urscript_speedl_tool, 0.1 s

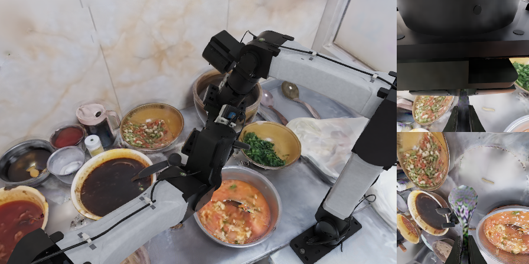R 31 497 485, -40 91 8, 89 41 -19, 10. L 24 495 450, 5 34 94, 88 43 -20, 13. Camera 710, 0 74 67, 100 0 0

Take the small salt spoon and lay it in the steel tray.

speedl(in_tool([0.000, 0.000, 0.000, 0.00, 0.00, 0.00]), a=5) # right
rq_move(255) # right
speedl(in_tool([0.000, 0.000, 0.000, 0.00, 0.00, 0.00]), a=5) # left
rq_move(142) # left
